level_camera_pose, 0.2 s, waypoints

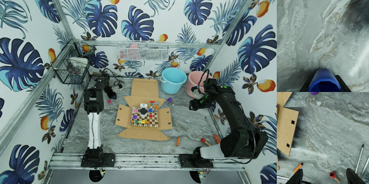R 403 648 422, -7 97 23, 97 1 25, 71. L -191 837 644, 30 94 14, 50 -3 -86, 37. Camera 854, 2 76 64, 100 -3 0
R601662356493597523597501525071 L452709411530594514550497414037

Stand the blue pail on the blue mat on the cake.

R601662355493597523597501525070 L452707412529594515550498414031
